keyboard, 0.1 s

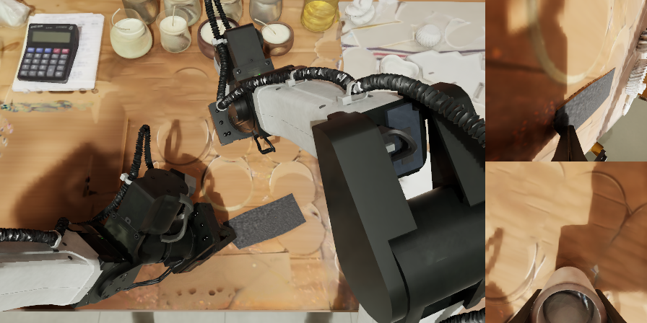R -11 576 384, -18 88 45, 93 0 36, 50. L -24 609 188, 67 69 27, 63 -73 27, 0. Camera 626, 0 88 47, 100 0 0

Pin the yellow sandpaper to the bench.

R> d11 r1 s26 x6 L> a1 f2 s1
